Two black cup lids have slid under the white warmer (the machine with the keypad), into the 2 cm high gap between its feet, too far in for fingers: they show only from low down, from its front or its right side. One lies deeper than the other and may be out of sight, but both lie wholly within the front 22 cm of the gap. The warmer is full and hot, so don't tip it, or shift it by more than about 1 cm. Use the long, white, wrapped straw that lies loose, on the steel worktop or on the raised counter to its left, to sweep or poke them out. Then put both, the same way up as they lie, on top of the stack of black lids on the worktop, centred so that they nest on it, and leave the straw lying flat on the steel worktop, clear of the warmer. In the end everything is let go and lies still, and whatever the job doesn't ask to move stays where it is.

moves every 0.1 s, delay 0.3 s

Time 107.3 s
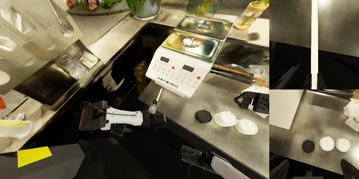C561 R604608278516588545595499469095 L507679286521588542590500456011

L514512523500505503490
L515514527500504502490
L517515530501504502490
L514516529501502502490
L511516526500501503490
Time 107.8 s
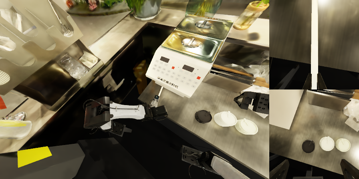C561 R604608278516588545595499469095 L511679294521589541590499456011

L506514515500501503526
L503512506499502503526
L500512499500503503520
L501510498500503502500
L501510499500502502500
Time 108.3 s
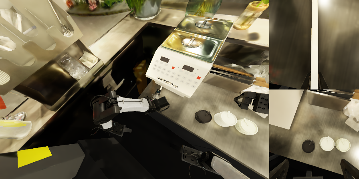C561 R604608278516588545595499469095 L515681305520588542591500458025

L501510499500502502500
L502504501507501498500
L504495503514501494500
L503491505519499491500
L504486505522499488500
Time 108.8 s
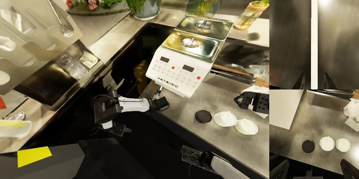C561 R604608278516588545595499469095 L515682305519589542590501457035

L507481507525498485500
L509478510527498483500
L510477510527497482500
L509475510526497482500
L507483507519497486500
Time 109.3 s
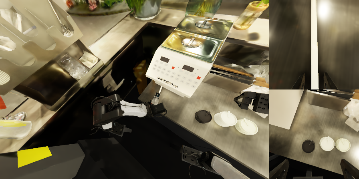C561 R604608278516588545595499469095 L515684306526577558589503455035

L503493504512498492500
L500501502506498496500
L497505500504499499500
L496504500503499500500
L495506499
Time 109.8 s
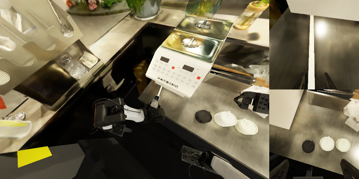C561 R604608278516588545595499469095 L517681307536559573590500456035

L495506499
L494509499502499501500
L494509499501499502500
L494507499
L494507499
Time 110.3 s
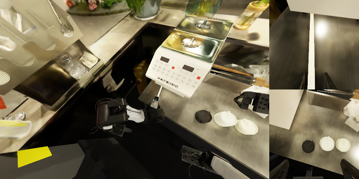C561 R604608278516588545595499469095 L517683307536558573590500456035

L494507498
L494507498
L493507498
L494507498
L494507498
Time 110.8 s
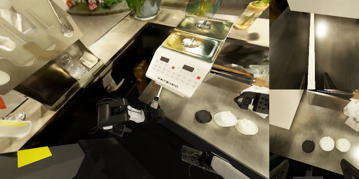C561 R604608278516588545595499469095 L517683307536557574590500456035

L494507498
L494507498
L494506498
L494506498499500503500
L494506498499500503500
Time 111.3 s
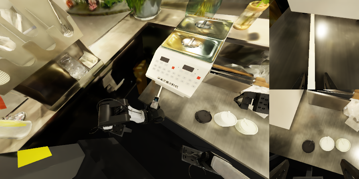C561 R604608278516588545595499469095 L517683307536556575590500456035

L495506499
L496505499
L496505499
L497505499
L497505499
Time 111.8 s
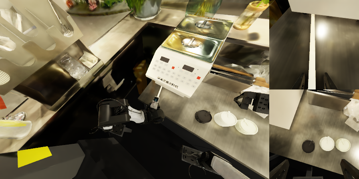C561 R604608278516588545595499469095 L517683307536555575590500457035

L497505499
L497505499
L497505499
L496505499
L496504499
L496504499
L495500499
L494495498499498502500
L493496497499499502495
L494497496499499502495
L497498496499500500493
L500499496
L501498496499502500471
L502498496499502500473
L507498494497504498490
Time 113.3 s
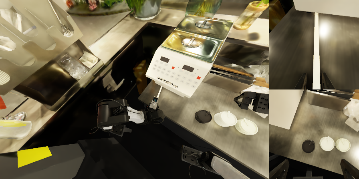C561 R604608278516588545595499469095 L515683307533556576591502459028

L508498494497504498490
L508498494497504497490
L515497500494505499490
L521495506492507501490
L528494518492506501490
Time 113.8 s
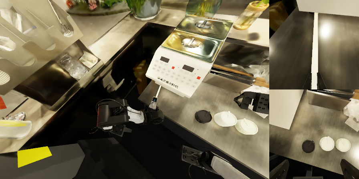C561 R604608278516588545595499469095 L513683308531555578592505460011

L533494530493506499490
L528494524496505498490
L528494526499505498490
L529494529500504498490
L527494528500504497490
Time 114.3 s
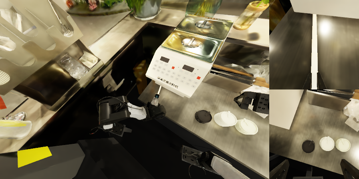C561 R604608278516588545595499469095 L517683313530561574591505459010

L527495533500503497490
L527495536500503498490
L525495532500503498490
L527496527501507499490
L530498520501511499490
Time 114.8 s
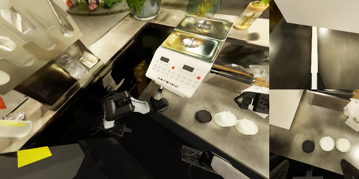C561 R604608278516588545595499469095 L524683323530561573591504459011

L538497508501517499490
L542498497501521498490
L541498488501517497490
L542497484500512496490
L544497480500508495490
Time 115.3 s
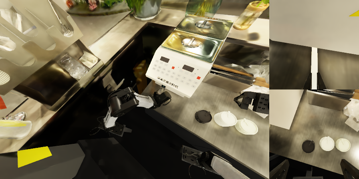C561 R604608278516588545595499469095 L532683331534562571588504453010

L544497474500507496490
L544498470499507496490
L544498468498508497490
L542500467497513498490
L540501467497517500490
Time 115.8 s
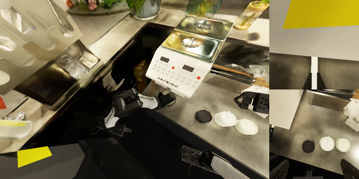C561 R604608278516588545595499469095 L543683327540561569585505447010

L528501473497522500490
L519501478497526500490
L511501483498528499490
L507500485497529498490
L502499487498529499490
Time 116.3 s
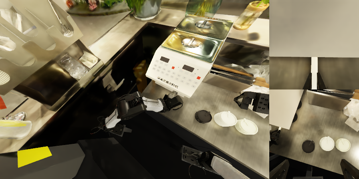C561 R604608278516588545595499469095 L552683320546562564579505439010

L498499490499528500490
L495499492499527501490
L493499493500527501490
L491499496501526502490
L490498496502526502490
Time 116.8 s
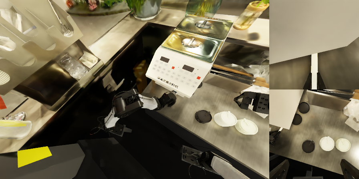C561 R604608278516588545595499469095 L552683318563561548560501420010

L489498497502526502491
L487498497502527501491
L486497499502524501490
L486498500503520502491
L488498500503517502490
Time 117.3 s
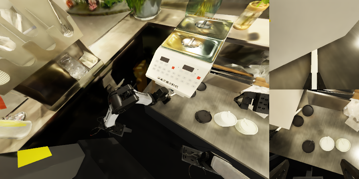C561 R604608278516588545595499469095 L547683321573562531540499408010

L491498498503513502491
L492498498502510502491
L492498499502509502490
L492498500502508502490
L491499501502508503491
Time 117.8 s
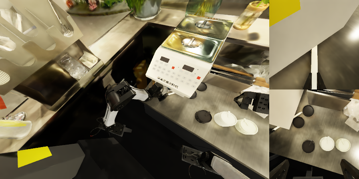C561 R604608278516588545595499469095 L543683324577561519525499403010

L491499503502507503491
L491499504502506503491
L492499502502505503491
L494499501502504503490
L495499501503503503491
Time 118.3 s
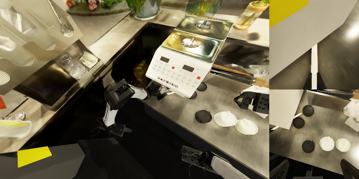C561 R604608278516588545595499469095 L541683325578561514519498402010

L495499500503503503491
L495499501503503503490
L496499501502502503491
L497499500502502503491
L498499499
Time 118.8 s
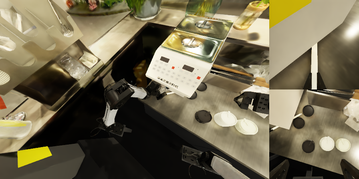C561 R604608278516588545595499469095 L541683325578561513518498402010

hold
hold
hold
L500498501
L500499501
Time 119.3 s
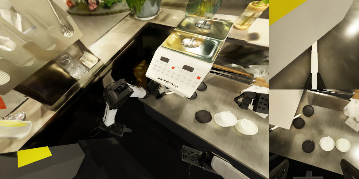C561 R604608278516588545595499469095 L539683326577563512516500401010

L501499501
L501499501
L501499502
L501499501
L496496500501493498490
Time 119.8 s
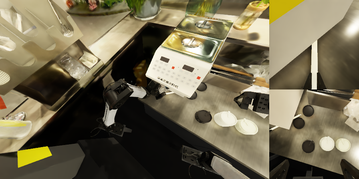C561 R604608278516588545595499469095 L539683326576564512516500401010

L492493498502486497491
L487493493501481496491
L487492492501478495491
L487492493501477494490
L487492492501477494491
L487493491500477494491
L487493488500477494490
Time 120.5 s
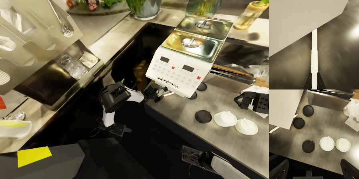C561 R604608278516588545595499469095 L533683321573565523528502404010

L485495482499477495490
L483497477498477496490
L481497471498478497490
L480497469497478498490
L485497477497483497490
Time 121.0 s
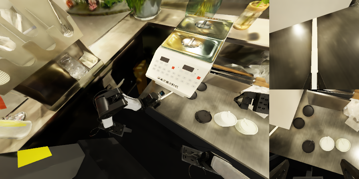C561 R604608278516588545595499469095 L526683313564565541551505414010

L485497477497483496490
L484496474498482496490
L485496471498483496490
L486494467498484496490
L488493466498484495490
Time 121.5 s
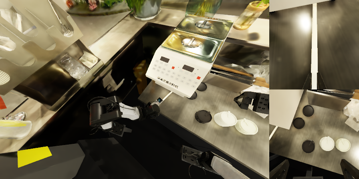C561 R604608278516588545595499469095 L518683301553567553566507425011

L491492469498485494490
L506489467498486492490
L518487466497487491490
L527487467497488490490
L534487468497489488490
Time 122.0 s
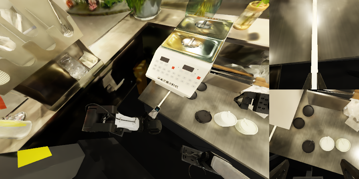C561 R604608278516588545595499469095 L510683287540567562575514436011

L539486469496489487490
L544485467496490487490
L551484467494491486490
L551485472494492485490
L548486477493492485490
